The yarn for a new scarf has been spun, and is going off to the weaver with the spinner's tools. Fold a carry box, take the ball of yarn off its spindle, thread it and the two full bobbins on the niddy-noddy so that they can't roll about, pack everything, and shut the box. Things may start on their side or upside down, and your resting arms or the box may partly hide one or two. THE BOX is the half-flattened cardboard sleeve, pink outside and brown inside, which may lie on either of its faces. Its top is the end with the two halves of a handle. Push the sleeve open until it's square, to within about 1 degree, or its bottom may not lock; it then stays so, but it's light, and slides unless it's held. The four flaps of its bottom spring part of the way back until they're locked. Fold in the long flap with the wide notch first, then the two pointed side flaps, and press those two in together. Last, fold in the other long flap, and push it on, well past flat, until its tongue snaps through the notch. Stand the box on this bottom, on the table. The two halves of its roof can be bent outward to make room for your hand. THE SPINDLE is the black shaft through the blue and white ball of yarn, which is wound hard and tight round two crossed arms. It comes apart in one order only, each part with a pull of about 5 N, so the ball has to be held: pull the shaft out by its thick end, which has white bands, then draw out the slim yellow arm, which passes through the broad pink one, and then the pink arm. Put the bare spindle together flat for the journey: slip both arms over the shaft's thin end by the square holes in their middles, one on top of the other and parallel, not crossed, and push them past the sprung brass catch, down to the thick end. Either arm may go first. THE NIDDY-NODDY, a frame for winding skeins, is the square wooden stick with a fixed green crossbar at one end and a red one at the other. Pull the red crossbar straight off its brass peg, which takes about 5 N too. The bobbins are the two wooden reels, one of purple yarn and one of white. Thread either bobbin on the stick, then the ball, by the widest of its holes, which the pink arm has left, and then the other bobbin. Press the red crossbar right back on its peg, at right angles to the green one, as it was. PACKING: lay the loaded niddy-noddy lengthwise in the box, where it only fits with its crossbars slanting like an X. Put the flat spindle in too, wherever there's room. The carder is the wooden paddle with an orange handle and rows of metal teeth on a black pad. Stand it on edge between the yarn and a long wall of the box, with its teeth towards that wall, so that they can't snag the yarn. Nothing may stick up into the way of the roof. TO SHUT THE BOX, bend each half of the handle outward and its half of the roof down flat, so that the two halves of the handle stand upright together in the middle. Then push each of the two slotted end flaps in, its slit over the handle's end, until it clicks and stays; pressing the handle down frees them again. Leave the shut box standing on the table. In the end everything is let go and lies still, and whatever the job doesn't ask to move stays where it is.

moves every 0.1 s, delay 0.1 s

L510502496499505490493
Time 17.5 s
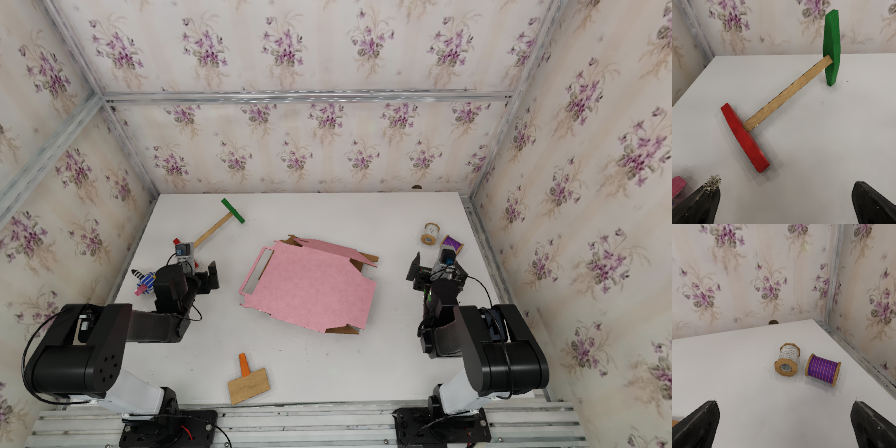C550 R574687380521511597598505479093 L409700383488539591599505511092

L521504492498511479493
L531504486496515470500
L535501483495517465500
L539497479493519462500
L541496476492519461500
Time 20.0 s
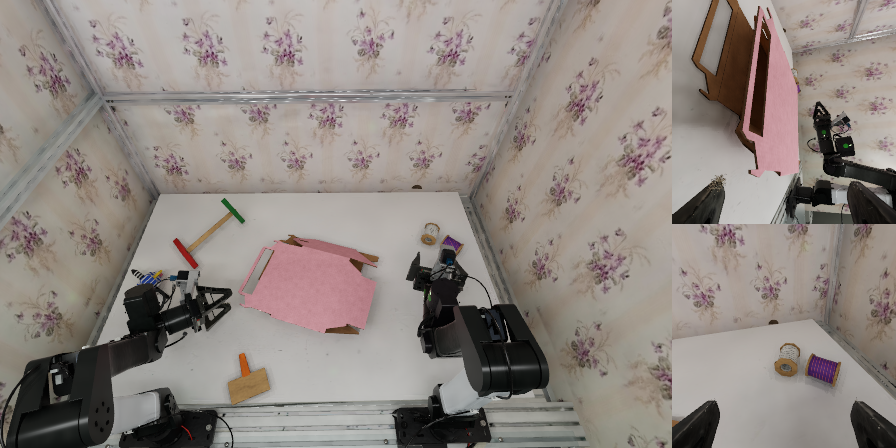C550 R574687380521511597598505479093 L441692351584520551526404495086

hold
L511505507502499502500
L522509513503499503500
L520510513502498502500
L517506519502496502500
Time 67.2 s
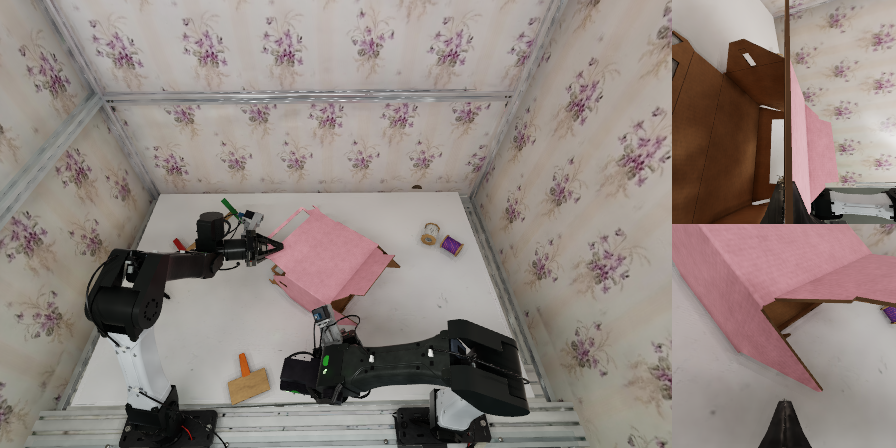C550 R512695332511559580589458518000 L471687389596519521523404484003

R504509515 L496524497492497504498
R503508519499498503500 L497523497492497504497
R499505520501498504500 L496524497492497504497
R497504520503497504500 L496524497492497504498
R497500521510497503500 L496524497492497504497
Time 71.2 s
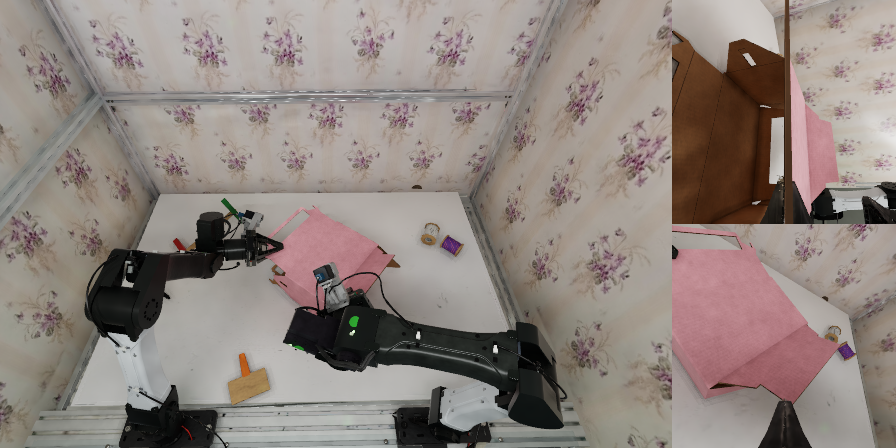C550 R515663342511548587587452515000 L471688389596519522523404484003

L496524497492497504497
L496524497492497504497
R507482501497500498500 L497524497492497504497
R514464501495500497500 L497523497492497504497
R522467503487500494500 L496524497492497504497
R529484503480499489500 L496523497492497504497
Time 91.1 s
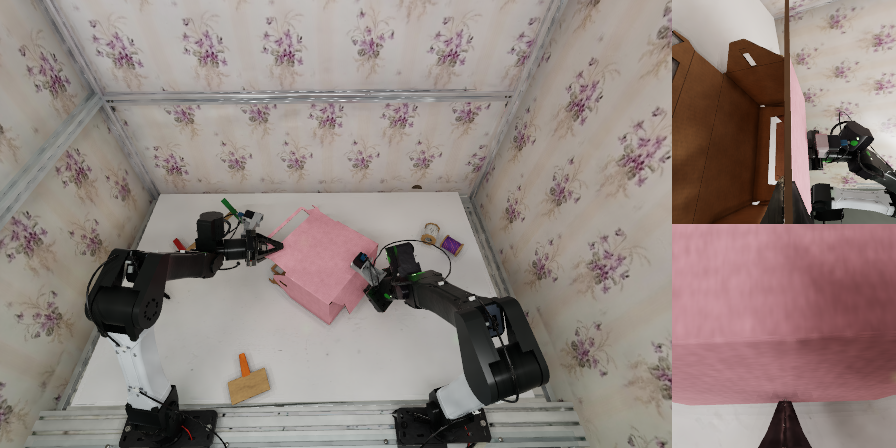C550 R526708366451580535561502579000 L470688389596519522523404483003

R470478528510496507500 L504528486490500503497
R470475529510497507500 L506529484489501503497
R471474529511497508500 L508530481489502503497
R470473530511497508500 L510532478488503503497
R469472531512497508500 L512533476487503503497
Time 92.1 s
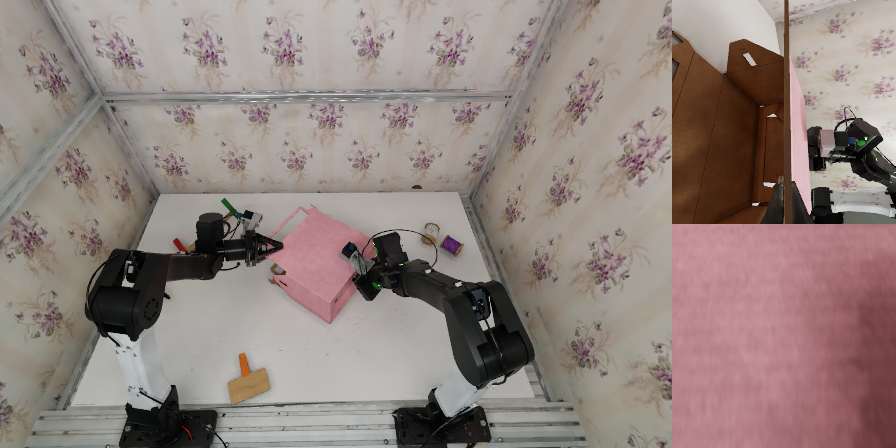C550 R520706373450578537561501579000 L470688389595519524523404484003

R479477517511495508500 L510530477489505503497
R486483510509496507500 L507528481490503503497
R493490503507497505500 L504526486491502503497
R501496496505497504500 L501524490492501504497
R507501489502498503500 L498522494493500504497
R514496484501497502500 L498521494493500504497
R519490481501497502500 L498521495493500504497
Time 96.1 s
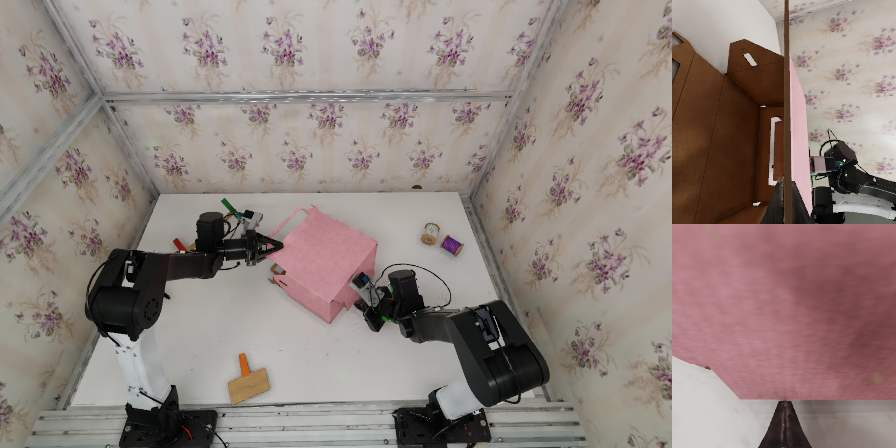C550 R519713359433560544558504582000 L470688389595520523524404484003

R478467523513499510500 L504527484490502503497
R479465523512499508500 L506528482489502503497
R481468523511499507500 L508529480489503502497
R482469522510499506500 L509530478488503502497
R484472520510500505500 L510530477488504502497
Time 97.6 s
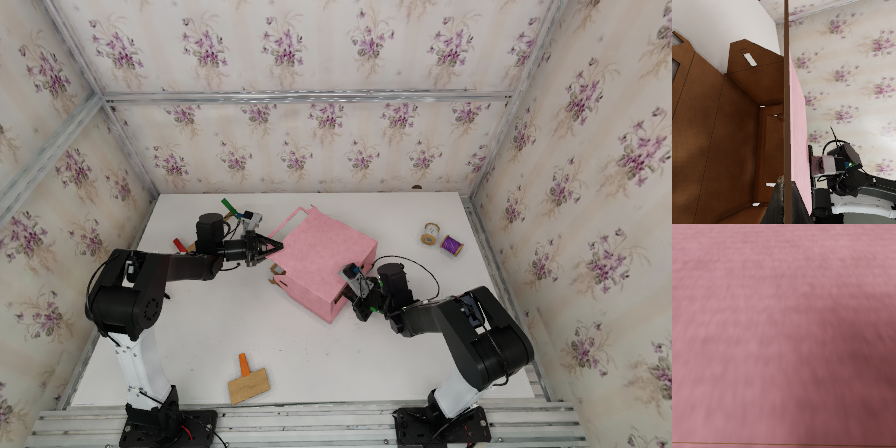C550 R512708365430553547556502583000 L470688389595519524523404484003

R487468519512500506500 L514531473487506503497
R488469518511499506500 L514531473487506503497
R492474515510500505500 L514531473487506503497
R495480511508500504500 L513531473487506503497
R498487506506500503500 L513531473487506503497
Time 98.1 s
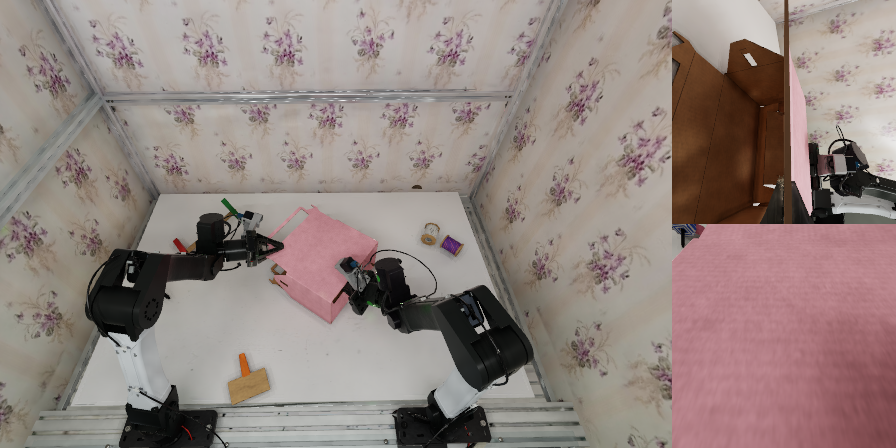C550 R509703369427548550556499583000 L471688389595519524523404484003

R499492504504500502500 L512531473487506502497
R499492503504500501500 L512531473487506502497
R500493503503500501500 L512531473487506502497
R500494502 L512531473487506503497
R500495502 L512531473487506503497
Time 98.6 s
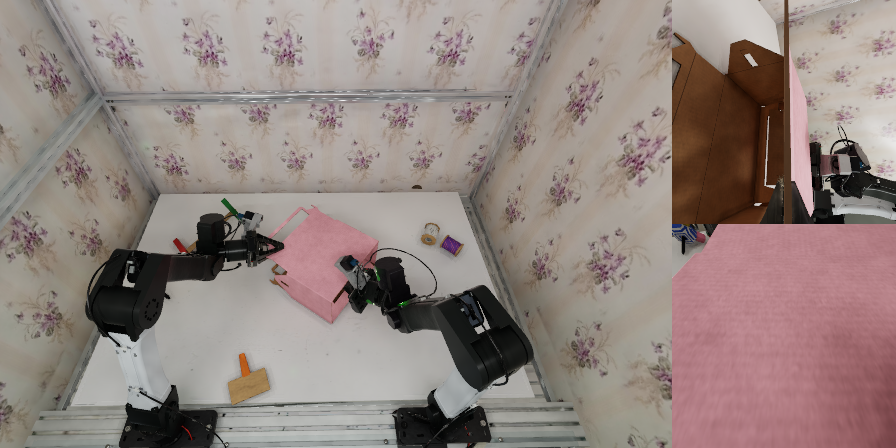C550 R509702369427547550556498583000 L471688389595519525523404484003

R500495502 L512531473487506503497
R502499500501500500500 L510530475488506503497
R504504497500500499500 L508529477488505503497
R506509495498501499500 L507528479489505503497
R507514492497501498500 L505527481489504503497
R509518489495501497500 L504525483490504503497
R511524486493501496500 L503524485490503503497
R514527484491501496500 L501524487491503503497
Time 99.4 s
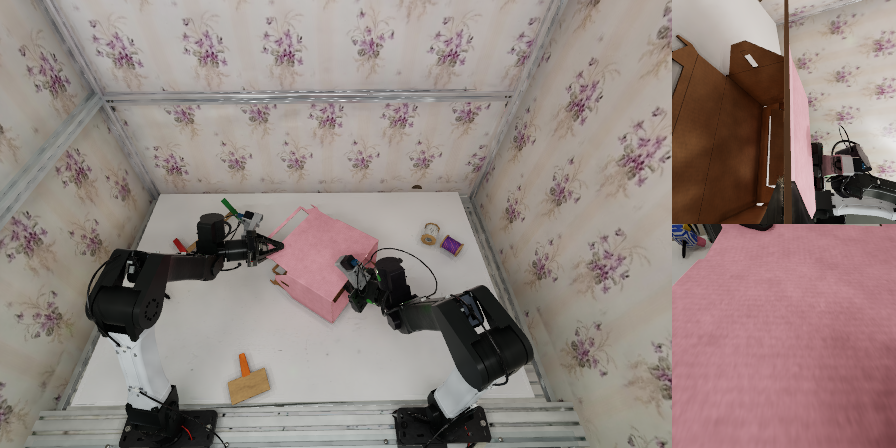C550 R508701369427545552556497582000 L471688389595519525524404484003

R516530482490501495500 L500523488491502503497
R517531480489501495500 L500522489491502503497
R518532478489501494500 L499522490492501503497
R520532477488501494500 L498521491492501503497
R521532475488501494500 L497521492492501503497
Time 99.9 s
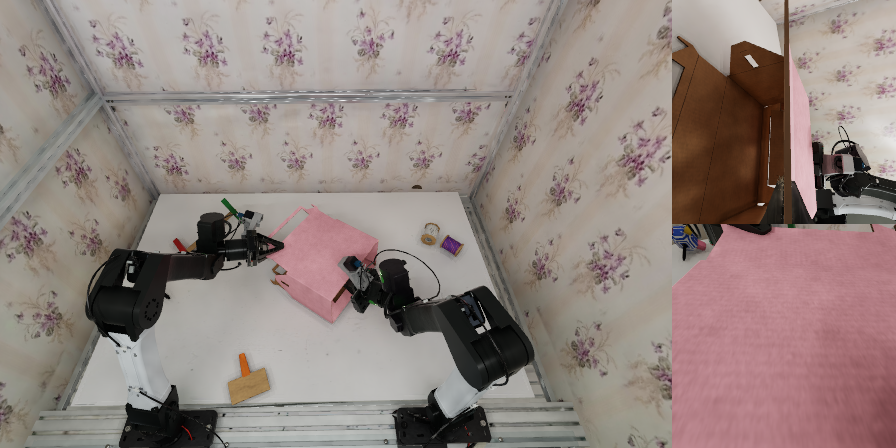C550 R511701369426542553557495582000 L471688390595520525524404484003

R522533473487501494500 L497520493492500503497
R522533471486501493500 L496520493492500502497
R526532467485500493500 L496520493492500502497
R529531465485500493500 L497520493492500502497
R529534462483500493500 L497521492492500502497
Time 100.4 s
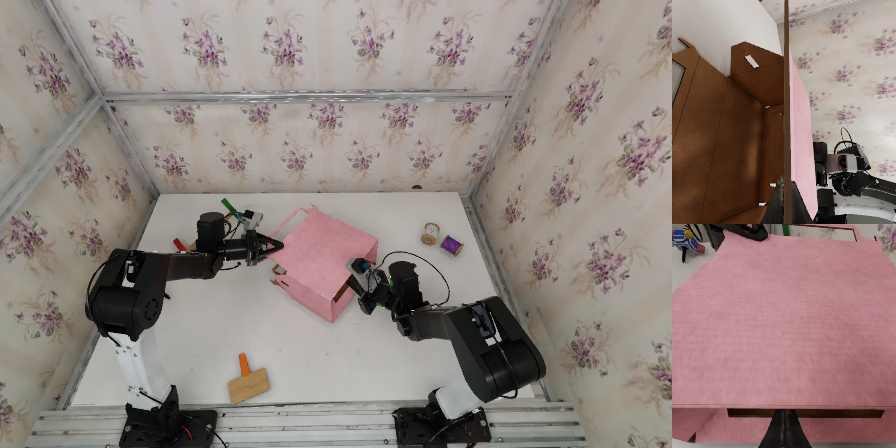C550 R516697367427539556558492581000 L470688390595520525524404483003

R522539464482499493500 L498521492492500502497
R519544464479499493500 L498521492491500502497
R519551463477500492500 L498521492491500502497
R520552462476500492500 L498521492491500502497
R519551462476500493500 L498521492491500502497
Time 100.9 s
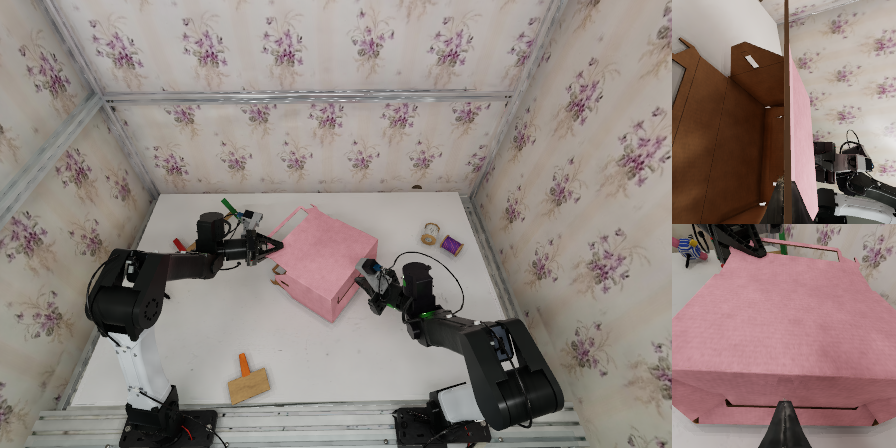C550 R521693365427536558557488581000 L470688390595520525524404483003

R518551463476500493500 L497521492491500502497
R518552463475501493500 L498521492491500502497
R517552463475501494500 L498521492491500502497
R515551465476501494500 L498521492491500502497
R513553466476500494500 L498521492491500502497
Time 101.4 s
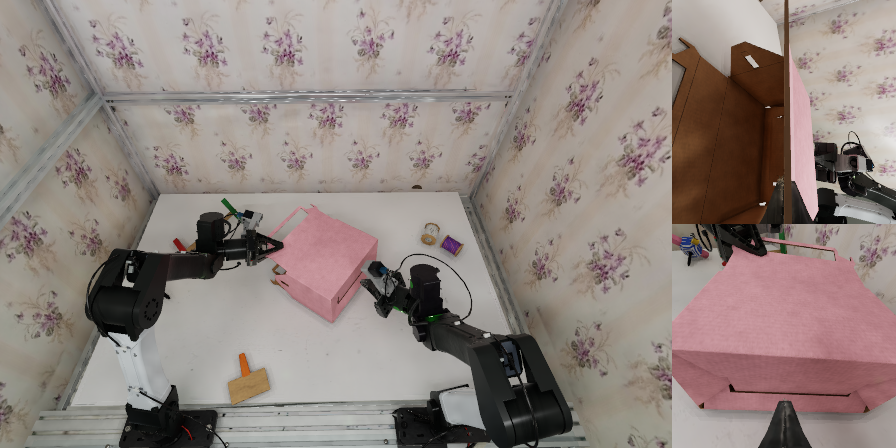C550 R524692363427536558558487581000 L470688390595520525524404483003

R510553467476500494500 L497521492491500502497
R510552468476501494500 L498521492492500502497
R509552469476501494500 L498521492491500502497
R509551469476501495500 L498521492491500502497
R509547472477501495500 L498521492491500502497
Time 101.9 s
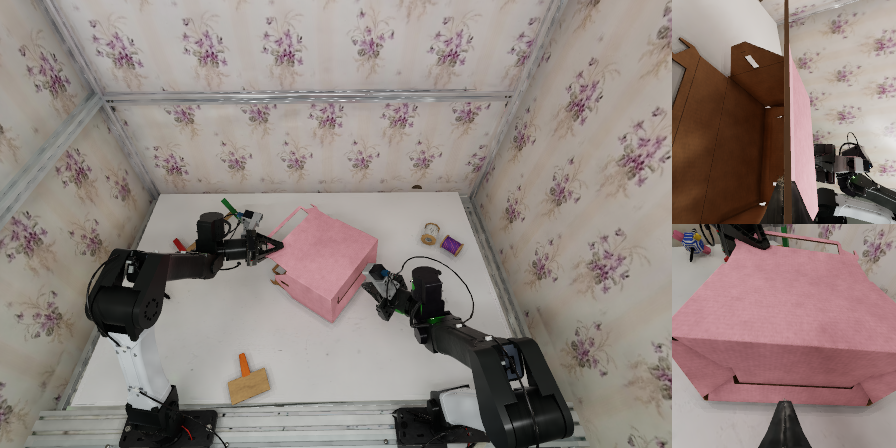C550 R525696361427540556557490582000 L470688390595520525524404483003

R507537478481501496500 L498521492492500502497
R505528484484501497500 L498521492491500502497
R503522487487500497500 L497521492491500502497
R503518490489500498500 L497521492491500502497
R502513492492500498500 L497521492491500502497
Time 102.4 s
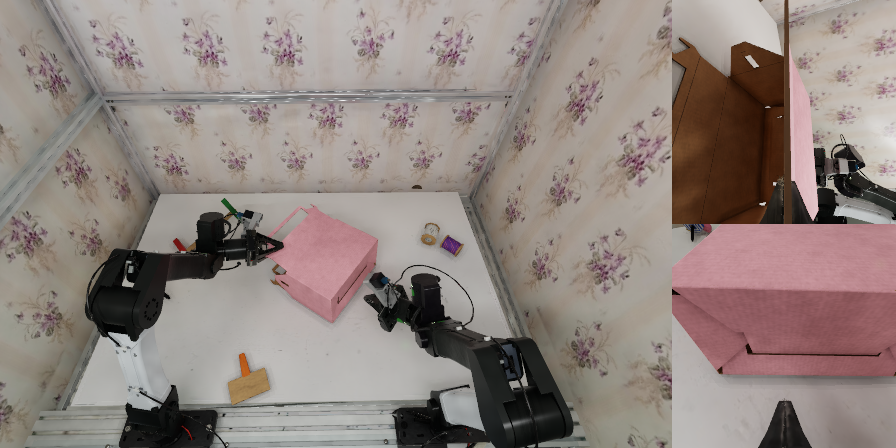C550 R526703356429549550557499582000 L470688390595520525524404483003

R501508495495500499500 L498521492491500502497
R500503498 L498521492491500502497
L498521492491500502497
L498521492491500502497
R499498501 L497521492491500502497
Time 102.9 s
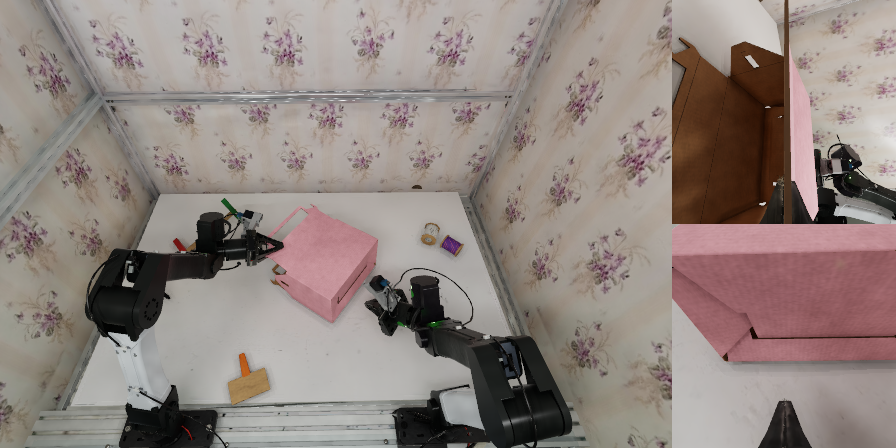C550 R527705355429552548557502582000 L470688390595520525524404483003

R499497502 L497521492491500502497
R499497502 L498521492491500502497
R499497502 L498521492491500502497
R499497502 L497521492491500502497
R499497502 L498521492492500502497
R499497502 L498521492492500502497
R500497502 L497521492491500502497
R500497502 L498521492491500502497
R500498501 L498521492492500502497
L498521492492500502497
L497521492491500502497
L497521492491500502497
R515487515499511499500 L499511496496500501497
R531476529498521498500 L500501500499500500497
R547465538496530497500 L505492497504502507497
R555463535494535497500 L510483495509504515497
R553474521490533497500 L515473491514506522497
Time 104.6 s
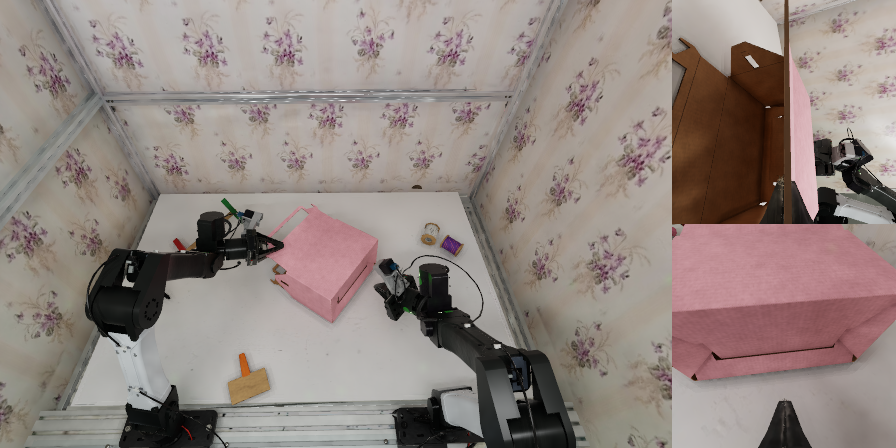C550 R537692367442550564573497568000 L472687390594523523528406481003

R548484510488530498500 L516467487517507525497
R533498502489521499500 L515462480519507526497
R521506497490514500500 L515459475519509525497
R511510495492508500500 L516458470520509525497
R507506497495506500500 L516457468521510524497
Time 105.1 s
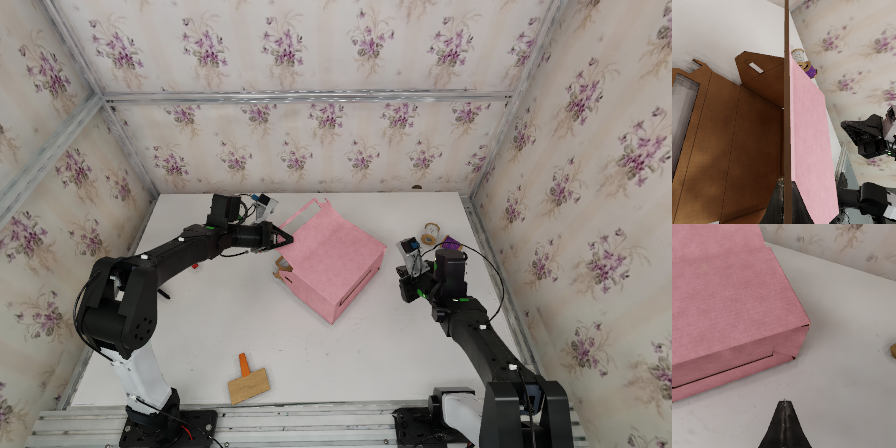C550 R547688370458556571586500550000 L480677387584548525554428457003

R506503499497505500500 L516460465521509523497
R506501500498504500500 L515462464521509523497
R504500500499503500500 L514464463522508522497
R503499500 L513466462523508522497
R501498500 L510469461523507520497
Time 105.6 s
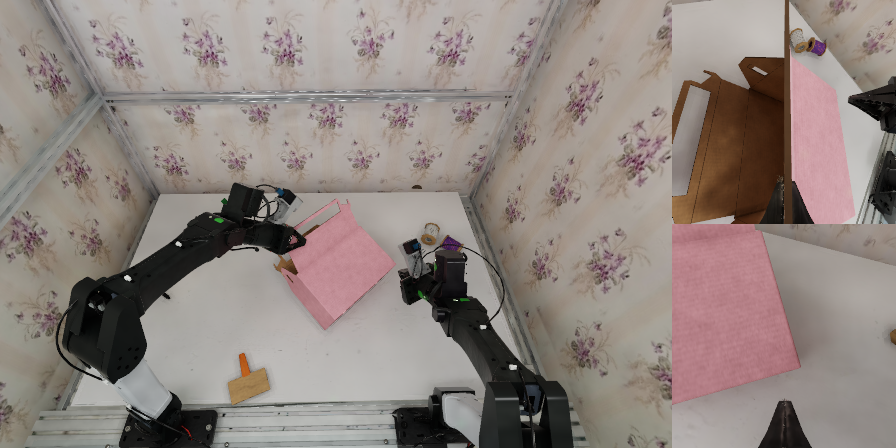C550 R549689369461558571588502547000 L489667376571563531563462433003

R500498500 L507472462522507519497
L501475463523508519497
L497477464524510519497
L492481474518507513497
L490486484511504508497
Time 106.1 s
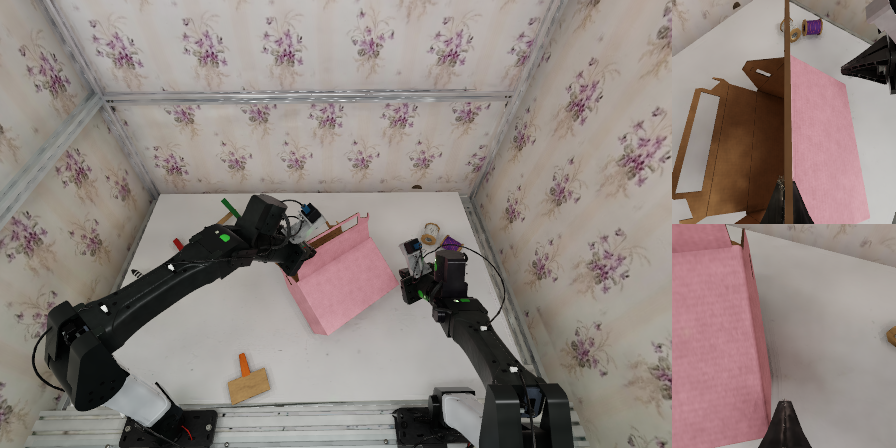C550 R549688369461558572589502546000 L494660363559569541558499418003

L489490493505501503497
L492491495
L493491493
L494491492
L495491493
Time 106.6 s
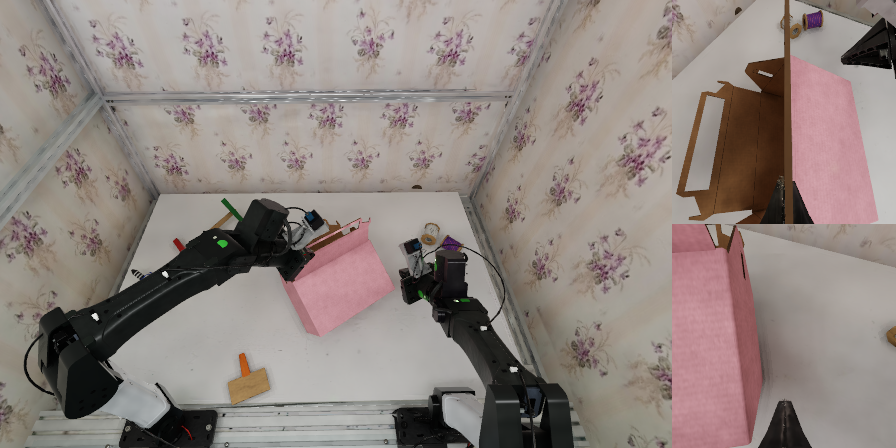C550 R549688369461558572589502546000 L492660362557570544557505418003

L497492495
L500493498500500497497
L502494500500500497497
L503494501501500497497
L503494502501500497497
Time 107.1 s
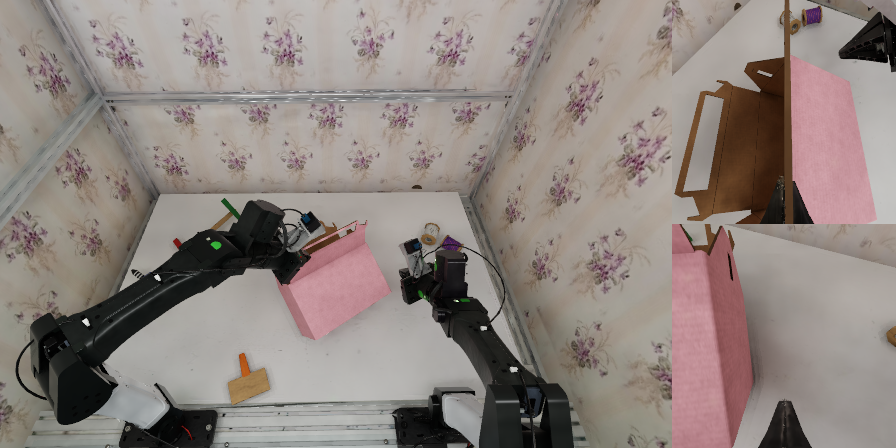C550 R549688369461558572589502546000 L491659360556571543557505418003

L503494502501500497497
L503495502501500497497
L502495503
L502495503
L502496503
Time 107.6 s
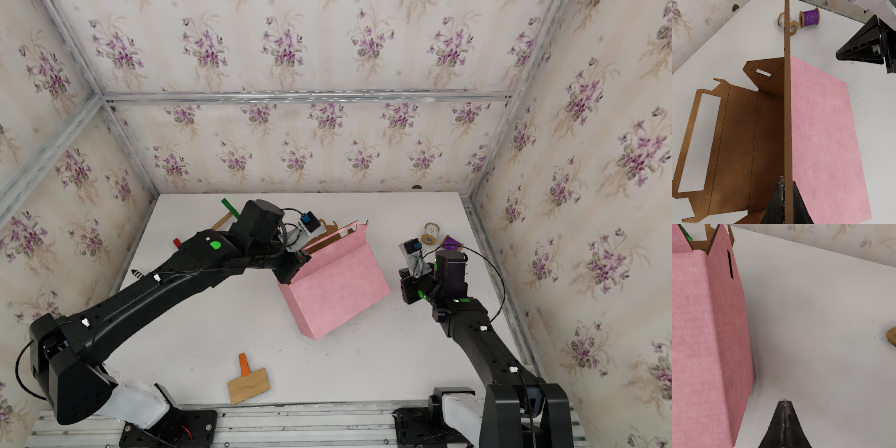C550 R549688369461558572589502546000 L491659360557570543556504418003

L502497502
L501498501
hold
hold
hold
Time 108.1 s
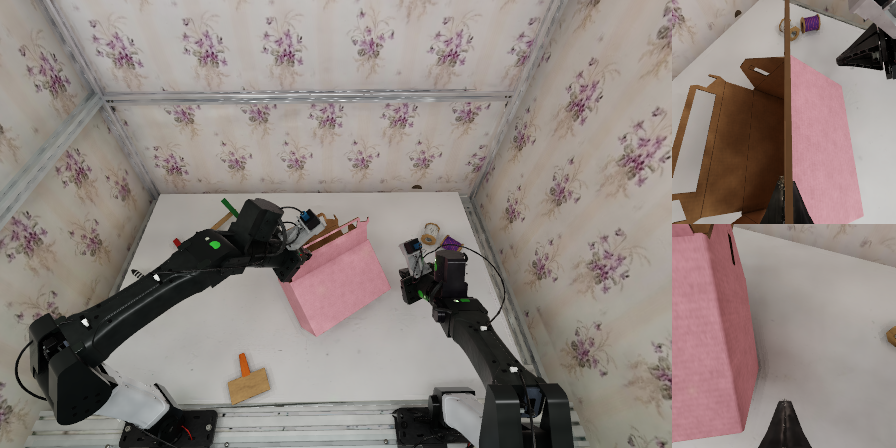C550 R549688369461558572589501546000 L492658361558569544557504418003

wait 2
L504503496501500501497
L508506492502500502497
L511508490503499502497
L513509489504499503497
L513509490504499503497
L512512492503498504497
L513515488506500506497
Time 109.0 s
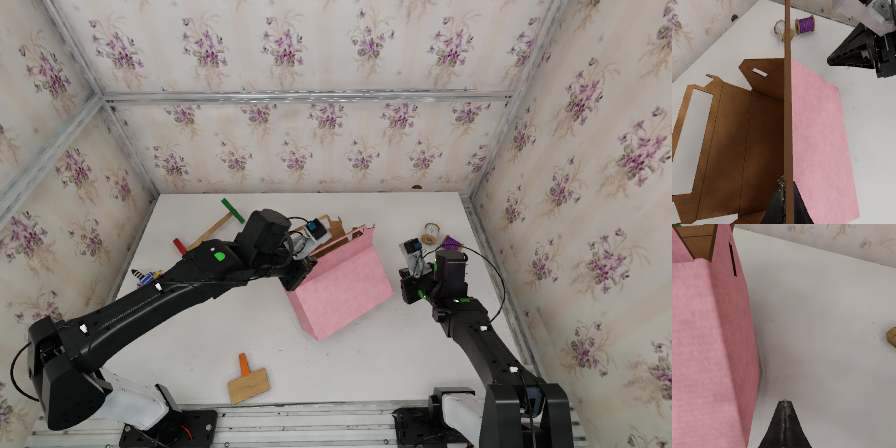C550 R549688369461558572589501546000 L496659356558567546556508417003

L513517484508503508498
L511519477510506510498
L509521474512508513498
L505524472514510514498
L503527471514511515498
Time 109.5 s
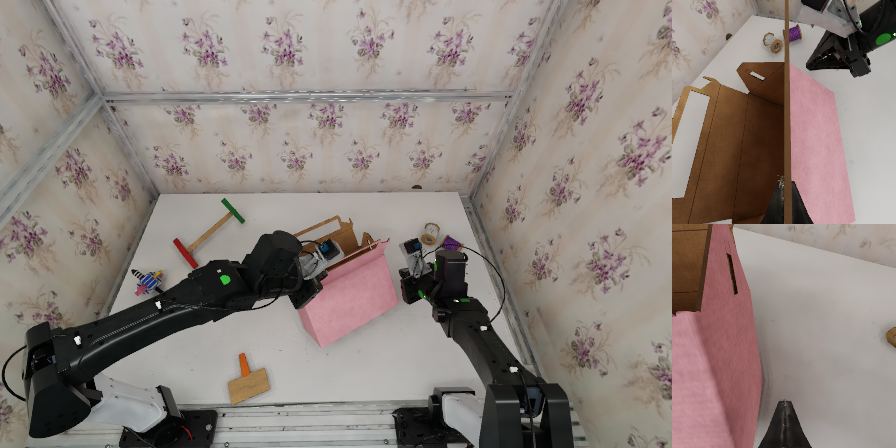C550 R549688369461558572589501546000 L502659346561562549547522415003

L498529472514510515498
L496531473514510516498
L492533473514509516498
L489535473514509516498
L486536474514509516498
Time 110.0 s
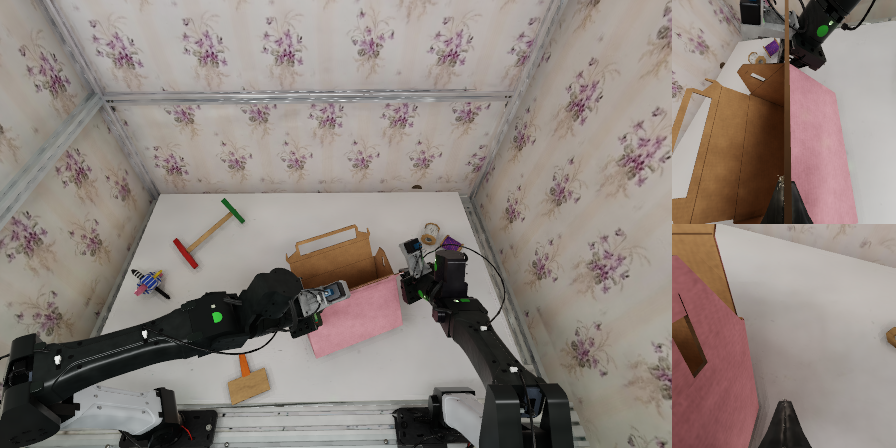C550 R549688369461558572589501546000 L503661332567555551532540414002

L484537475514508516498
L481538476514507517498
L479539477515507517498
L476540478515506517498
L474538481514506516498
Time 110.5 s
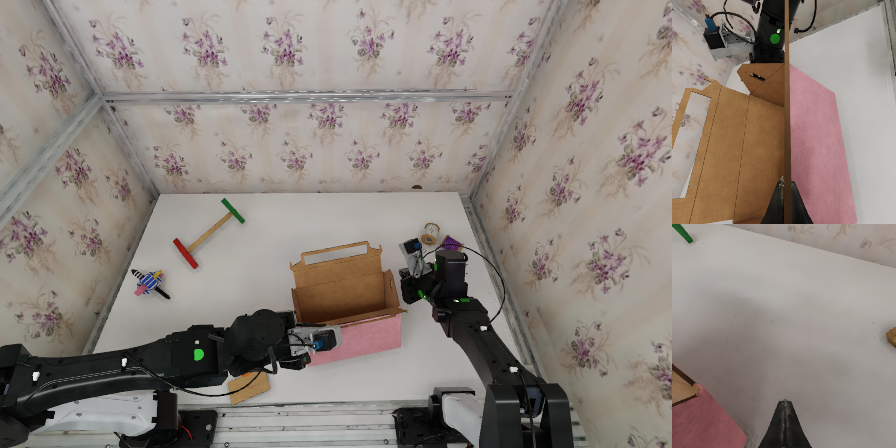C550 R549688369461558572589502546000 L500665319573549549517556419002

L479532490511503514498
L483521492510503510498
L486514491510503507498
L486513489510504507498
L489511492509503506498
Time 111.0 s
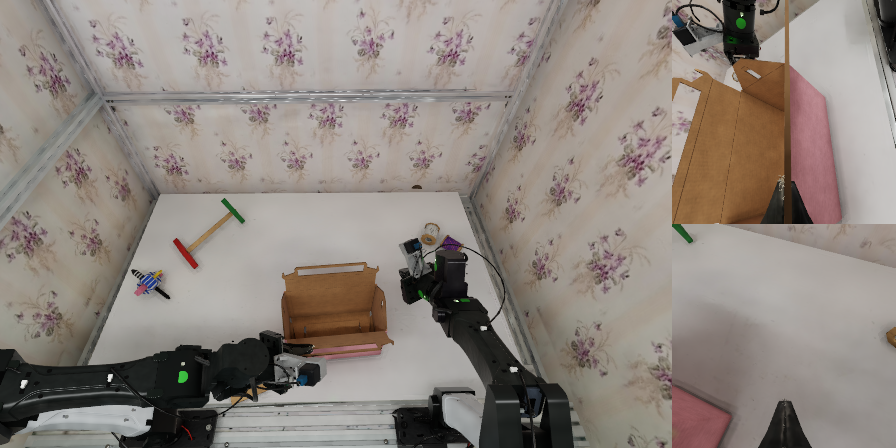C550 R549688369461558572589502546000 L493673313573549548507564424002

L492510495508503506498
L493510495507502506498
L493511494507502506498
L493511494507502506498
L494511497506501506498
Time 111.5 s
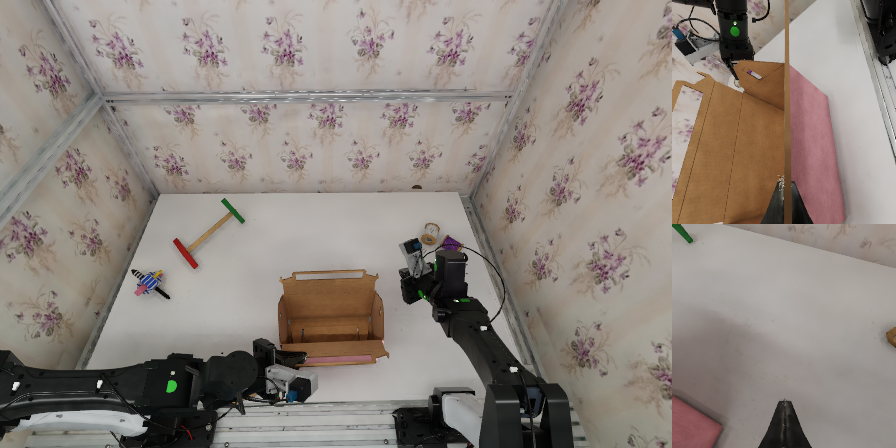C550 R549688369461558572589502546000 L491674310574547548504568427002

L496511497507501506498
L497511496507500506498
L497511497506500506498
L497511499505500506498
L497510501504499506498
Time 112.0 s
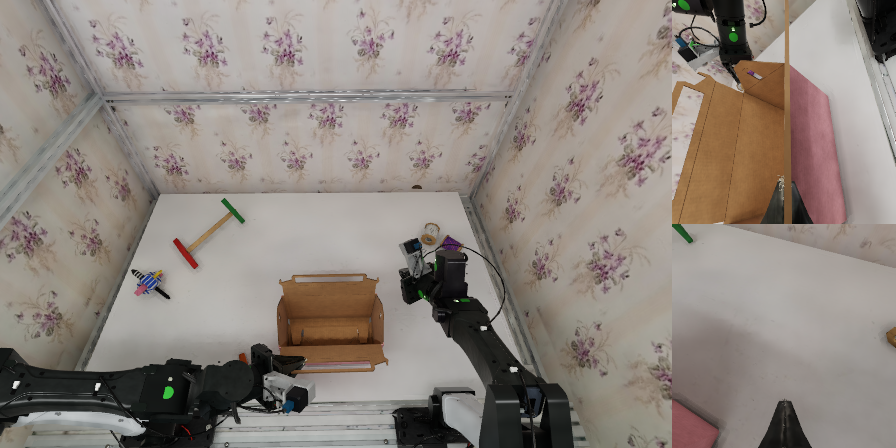C550 R549688369461558572589502546000 L491674308575545549503571430002

L497510501504499506498
L497510500503500506498
L497510501503500506498
L497510501503500505498
L497510501502499505498
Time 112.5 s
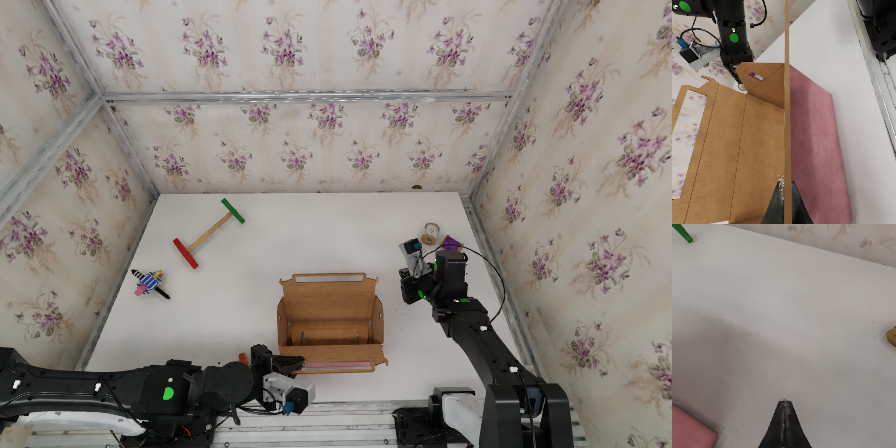C550 R549688369461558572589502546000 L491674308575544549502573431002

L497510501502499505498
L497509501501499505498
L496509501500499504498
L496509501500500504498
L496508501500500504498
